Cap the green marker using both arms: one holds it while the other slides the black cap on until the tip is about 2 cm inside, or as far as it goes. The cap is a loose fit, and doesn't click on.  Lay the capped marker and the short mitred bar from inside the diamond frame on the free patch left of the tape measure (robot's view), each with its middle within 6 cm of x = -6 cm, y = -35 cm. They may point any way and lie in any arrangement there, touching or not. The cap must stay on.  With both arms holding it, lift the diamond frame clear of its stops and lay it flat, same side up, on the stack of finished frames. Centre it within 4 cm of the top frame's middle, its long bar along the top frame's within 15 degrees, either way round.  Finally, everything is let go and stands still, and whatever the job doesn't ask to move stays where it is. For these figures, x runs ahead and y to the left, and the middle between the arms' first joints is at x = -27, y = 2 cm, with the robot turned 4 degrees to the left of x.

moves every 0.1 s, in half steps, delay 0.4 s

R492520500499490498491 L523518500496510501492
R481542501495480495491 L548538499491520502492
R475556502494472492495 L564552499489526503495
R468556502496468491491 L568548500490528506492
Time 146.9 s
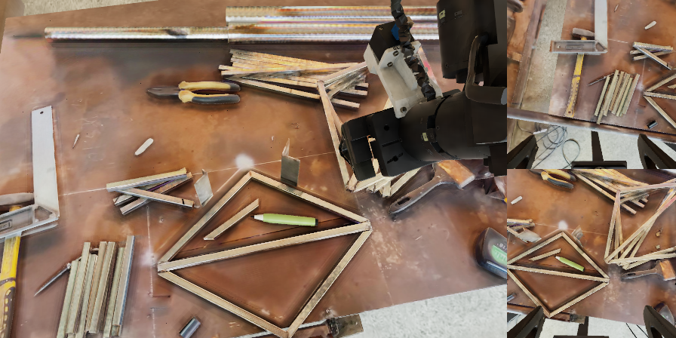C562 R540598311483587546594501534094 L411599266485588545594498534093

R468552506500466492491 L563544503492528508492
R468552506500466494495 L559542504494528509495
R468552506500464494491 L559546504492526508492
R465552508500464494491 L559548504492526508492
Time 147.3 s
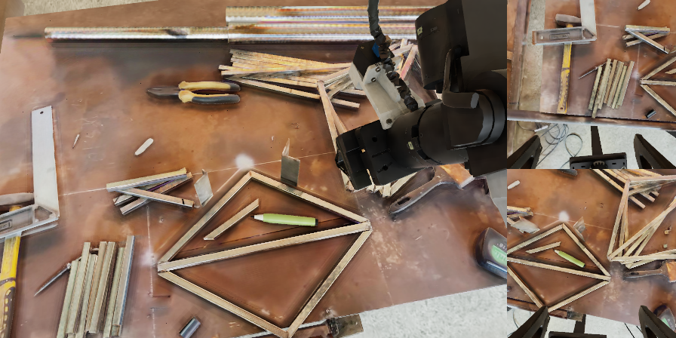C562 R537606311482590539591500542081 L421608265493592539598498522083

R463556507499464496495 L559546504494526509495
R463560507497464495491 L559548504494524507492
R463562507495462495491 L559546504494524507492
R463560507495462495495 L559546504492522506495
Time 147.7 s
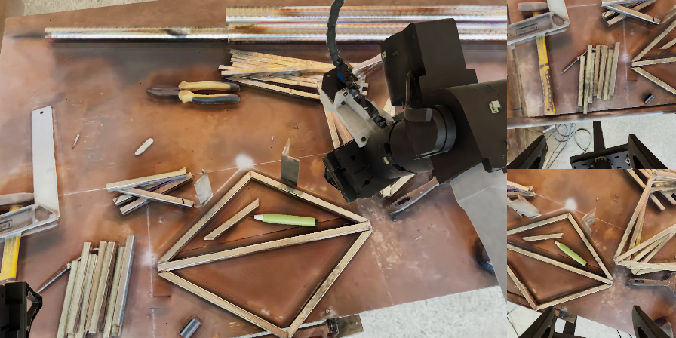C562 R534614311481592534584497555070 L431615265497594534600501506074

R461560507495462495491 L560548507492522506492
R462562503495464497491 L560552507490522506492
R462560503495464497495 L560556507488522505495
R465562501495464497491 L560558507488524505492
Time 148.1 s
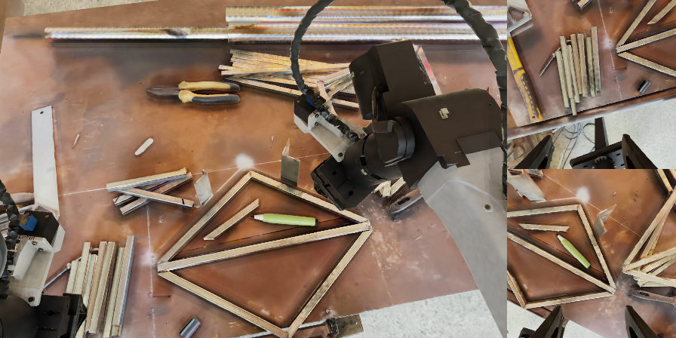C562 R530624311480594528573495568060 L442624264499596528599504488064

R465564501493462496491 L562558507490524506492
R465564500493464496495 L562556507491524504495
R467564500493464496495 L560558507489524503491
R467566498493462496495 L560562507489524503492
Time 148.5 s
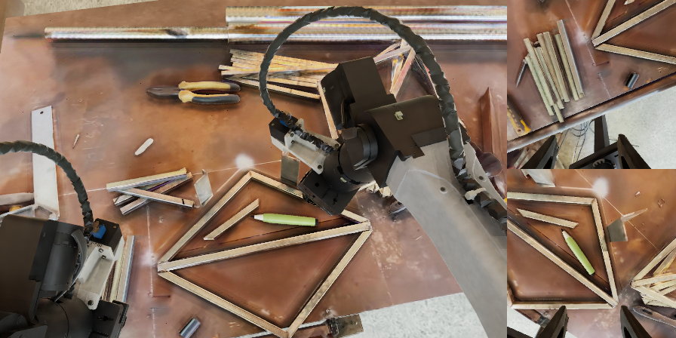C562 R525634312481596522561495579049 L453632264501598521596505472055

R472564497493464494500 L559564504489524503500
R476564496491464494500 L553566501489526503500
R481558493491464494500 L545562503489526503500
R487550495491468494500 L534556502489526503500
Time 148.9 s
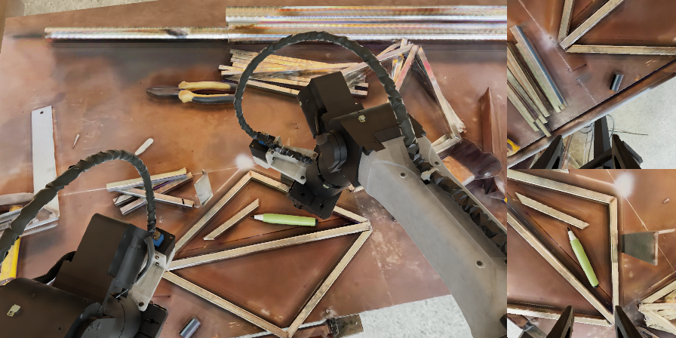C562 R521645313482597514545495589038 L464642264502599513590504456042

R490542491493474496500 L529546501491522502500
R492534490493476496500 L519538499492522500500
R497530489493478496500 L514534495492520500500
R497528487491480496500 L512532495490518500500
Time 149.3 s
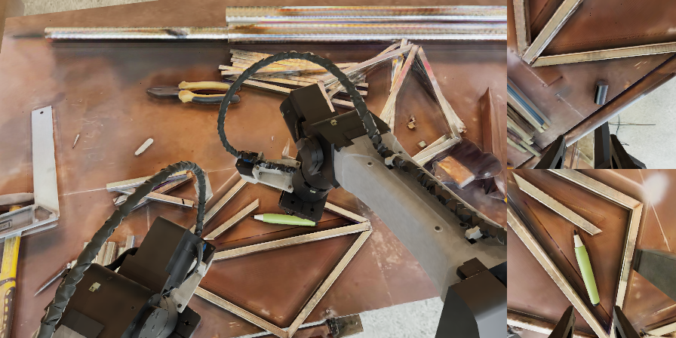C562 R518653313483598509531497595038 L471651265500600508584504446042

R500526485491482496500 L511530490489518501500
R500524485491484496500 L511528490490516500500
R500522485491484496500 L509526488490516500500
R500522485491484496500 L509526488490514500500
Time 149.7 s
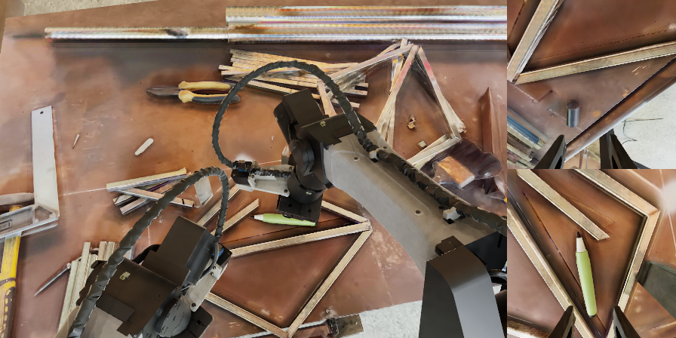C562 R517657314484599506521497598038 L473656266500600505579503439042

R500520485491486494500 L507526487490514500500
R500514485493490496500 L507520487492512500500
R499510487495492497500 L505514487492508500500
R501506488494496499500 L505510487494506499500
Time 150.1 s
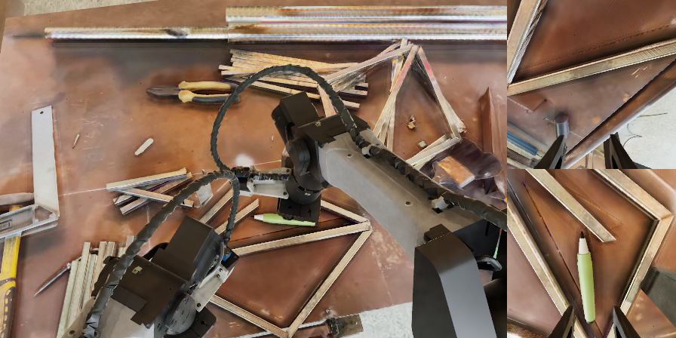C562 R517660314485599504515499599038 L474659266499600503575502434042

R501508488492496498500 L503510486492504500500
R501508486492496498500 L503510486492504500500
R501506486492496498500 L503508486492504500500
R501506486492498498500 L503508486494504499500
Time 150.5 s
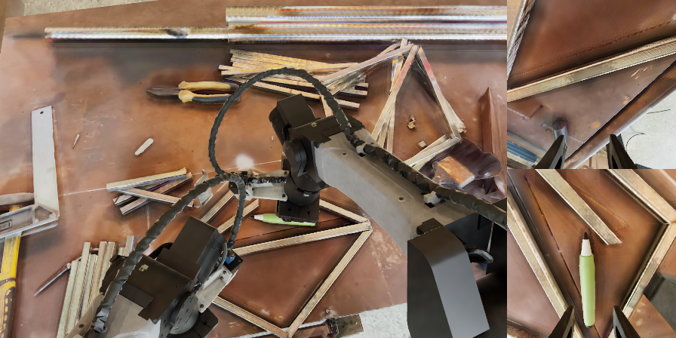C562 R517661314486599503511499599038 L475661266499600502572502431042

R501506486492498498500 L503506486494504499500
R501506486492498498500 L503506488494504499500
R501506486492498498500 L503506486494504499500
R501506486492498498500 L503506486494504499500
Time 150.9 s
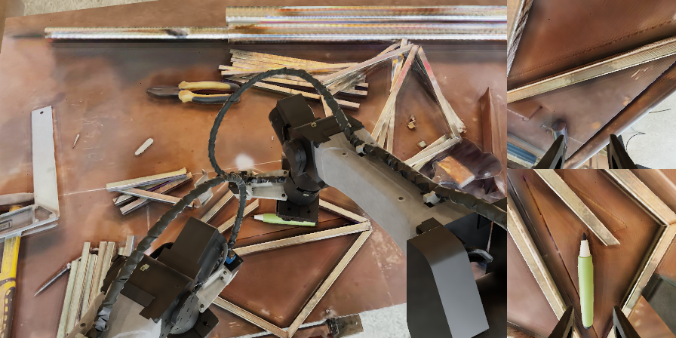C562 R517661314486599503510498599038 L475662266499600501572502431042

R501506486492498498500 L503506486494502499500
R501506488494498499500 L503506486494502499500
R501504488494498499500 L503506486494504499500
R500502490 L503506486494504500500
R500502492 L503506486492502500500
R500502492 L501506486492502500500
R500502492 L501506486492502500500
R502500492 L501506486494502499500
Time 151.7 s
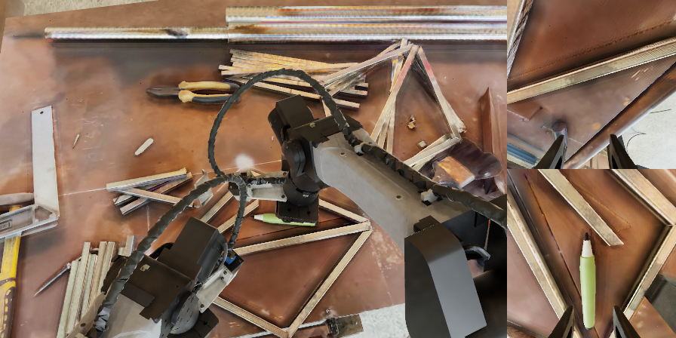C562 R517662313487599502510500600038 L475662266499600502572502430042

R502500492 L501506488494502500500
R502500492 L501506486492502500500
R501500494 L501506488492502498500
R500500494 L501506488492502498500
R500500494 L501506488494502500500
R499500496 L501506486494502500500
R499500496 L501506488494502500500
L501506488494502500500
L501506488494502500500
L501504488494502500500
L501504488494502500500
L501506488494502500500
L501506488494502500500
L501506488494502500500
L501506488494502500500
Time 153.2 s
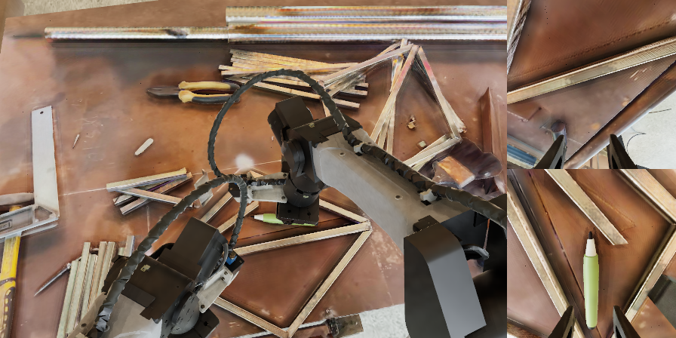C562 R517662313487599501509501600038 L475662266499600501572502430042

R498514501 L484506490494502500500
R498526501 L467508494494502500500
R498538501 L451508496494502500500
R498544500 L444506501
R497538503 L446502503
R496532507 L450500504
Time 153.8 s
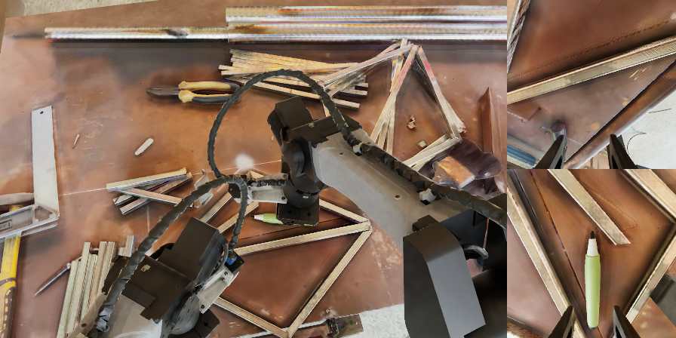C562 R517663312488599500509501600038 L475662266499600501571501430042

R496526509505500503500 L467506502501506496500
R496524507 L483514502503506497500
R497520505 L498522501503506497500
R497516503 L501522502503502497500
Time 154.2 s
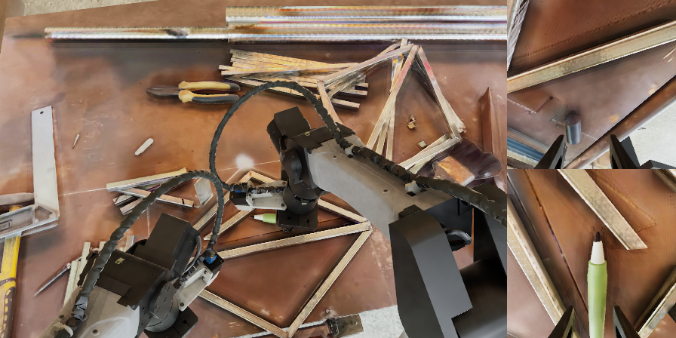C562 R517668312488599498509503600038 L466664266498600497572500431042

R497512503 L501520504
R498510501 L501520502
R498508501 L502522500
R498508500 L500520500
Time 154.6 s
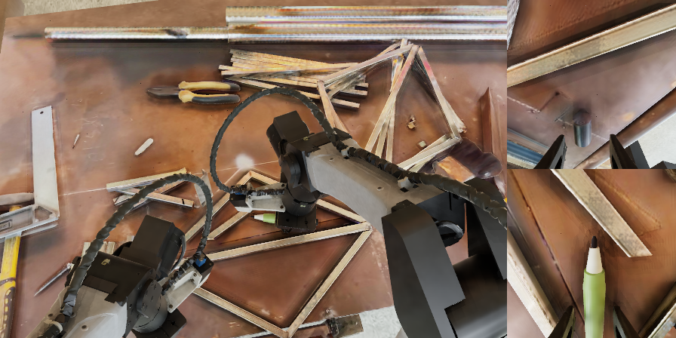C562 R517671312488599499509502600038 L463667266498600497571499429042

R500508500 L500520500
R500508500 L500518500
R498508500 L500518498
R498508500 L500516498
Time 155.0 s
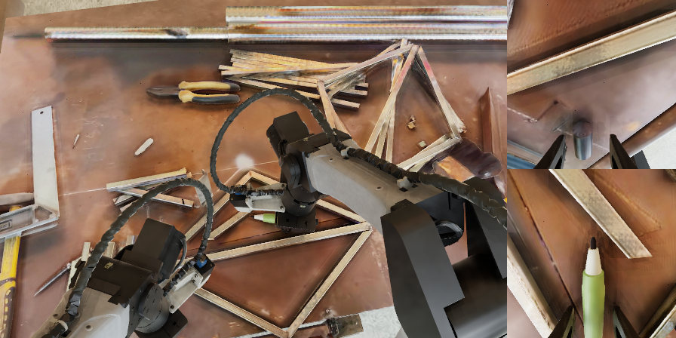C562 R517671312488599499509502600038 L463670266498600498571500429042

R498508500 L500512498
R498508500 L500512498
R500508500 L500510498
R500508498 L500510498
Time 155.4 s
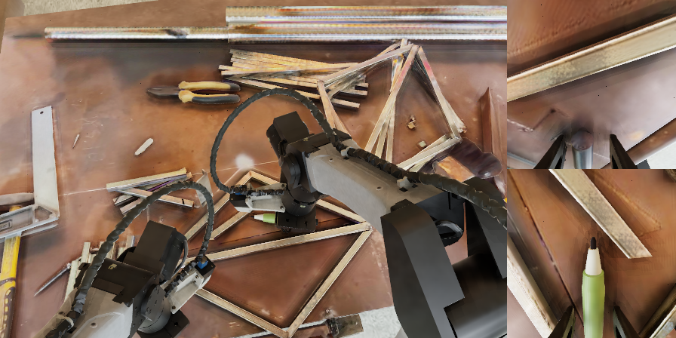C562 R517671312488599499509502600038 L463672266498600499571500429042

R500508498 L499510498
R500508498 L499512498
R500508498 L499510498
R500508498 L500510498
R500508498 L500512498
R500508498 L499510498
R500508498 L500510498
R500508498 L500510498
R500508498 L500510498
R500512498 L500514498
R500514498 L499518498
R500516498 L499518498
R500516498 L500520498
R500516498500500500470 L500520498499500498465
R500516498500500500470 L499520498499500498465
R501516496498500500484 L498520493498500500483
R503516497498500500491 L498520493498500500490
R503516497498500500491 L498520493498500500490
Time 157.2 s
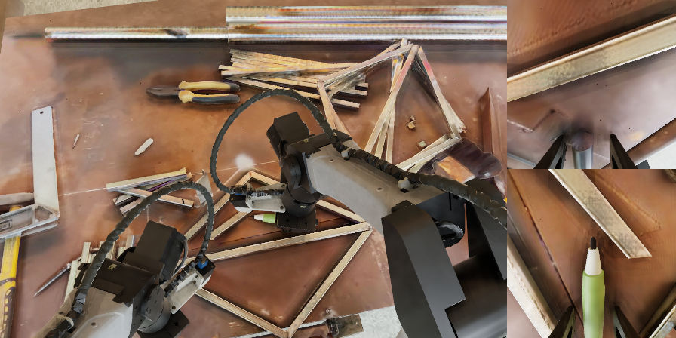C562 R517671312487599500509501600030 L463672267499600499571500429033

R503516497498500500491 L498520493498500500490
R503498497 L497500495
R503480497 L497480497
R503438497 L497438497
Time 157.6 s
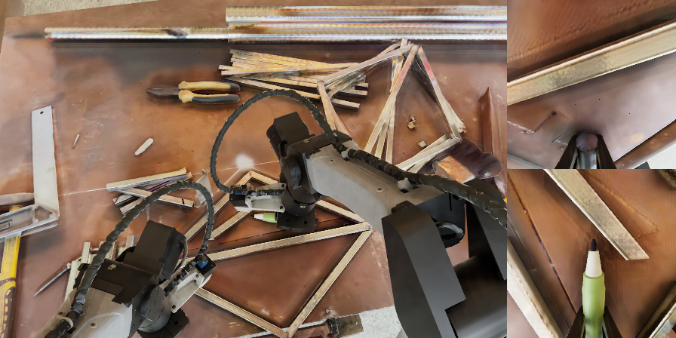C562 R516671313487599500509501600017 L463672267499600500571500429018

R502394499 L498394500
R495394495499504504490 L498388508503490486490
R491412485498506508490 L496404507508480475490
R493446469491510510490 L492434498504470468490
R493464463487512509490 L497448497503468464490
R489464470489514512490 L507448506506466458490
R484460471490514514490 L509444513511466455490
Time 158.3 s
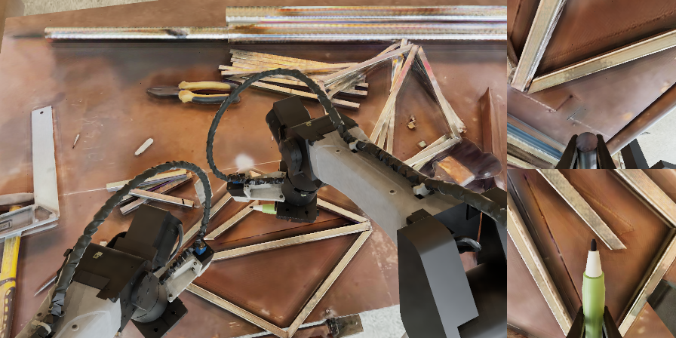C562 R516662314486599500509501600017 L464660270502600503572500431018

R484458473492516515490 L511442515513464456490
R482458473492516515490 L512442517514464454490
R484458471492516515490 L514446520514464454490
R485460469492514515490 L515448522514464454490
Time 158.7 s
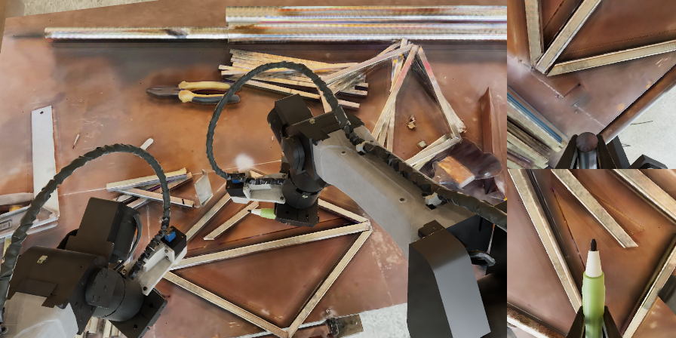C562 R515659309483598494513508599017 L461654270517598506581489443018

R485464469490514516490 L516452527515466454490
R485466468490516516490 L519454532515466454490
R484470463488516516490 L519458540518464453490
R483470461488516514490 L519460546518464453490
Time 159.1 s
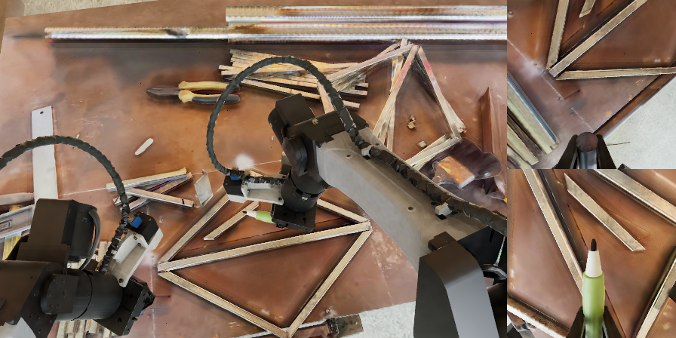C562 R512655306476597492519513597017 L461647273536592517588473460018

R481472460488514514490 L520460552520464453490
R479474460490514514490 L519458556522464454490
R481478460490516516490 L518454560522462454490
R481478460490516516490 L516452562524462452490
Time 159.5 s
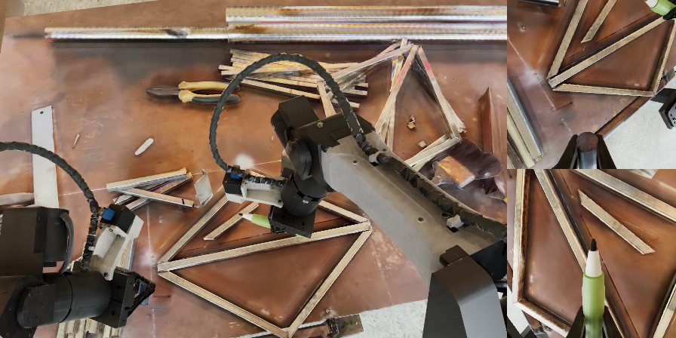C562 R510653302470595489523519595017 L462645276547584527587460472018

R478478466492516516490 L515450564524462452490
R475478469494516517490 L513448565526462453490
R473478468494516517490 L513444565528462455490
R474476471494516517490 L513442565530462456490
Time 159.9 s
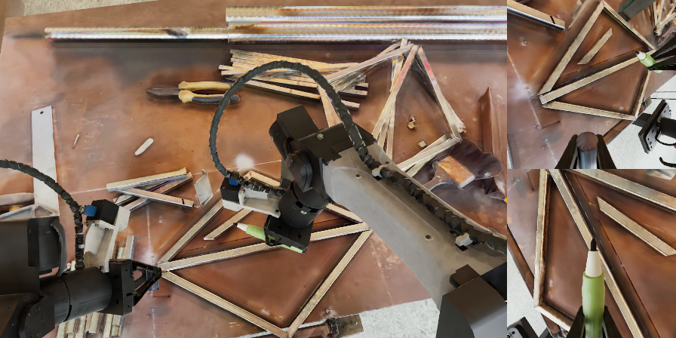C562 R508653296465593485527526593017 L464644282556573540582444487018

R474476473494516517490 L513440563530462456490
R474478473493516519490 L516440562530462456490
R474478473493516519490 L514442559532462456490
R472478472493516519490 L510446560531458458490
